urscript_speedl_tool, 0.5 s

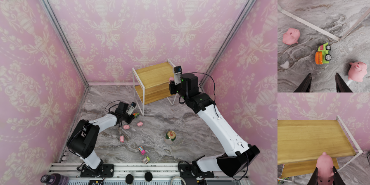R 202 522 511, -16 39 91, 97 -10 21, 24. L -63 848 455, 41 80 44, 76 -3 -65, 43. Camera 906, -1 77 63, 100 1 0

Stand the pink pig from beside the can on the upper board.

speedl(in_tool([0.023, 0.029, 0.056, -0.12, -0.02, 0.15]), a=5) # right
rq_move(255) # right
speedl(in_tool([0.000, -0.001, 0.000, 0.00, 0.01, 0.00]), a=5) # left
rq_move(137) # left
